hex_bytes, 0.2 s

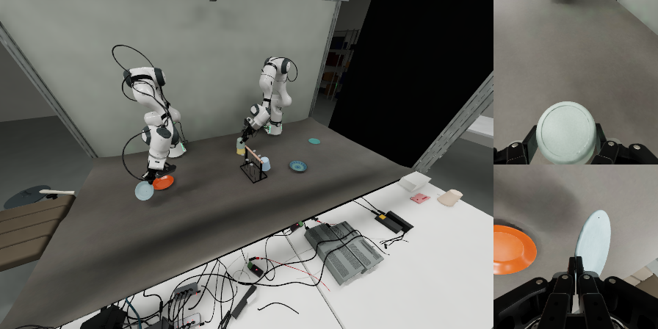R -575 658 667, -48 87 -9, -35 -29 -89, 4. L -54 704 1234, -63 78 3, 2 -3 100, 67. Camera 828, 0 62 78, 100 0 0

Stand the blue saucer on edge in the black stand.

9216506E59E588A5C4FFF8057FF802800800800B04
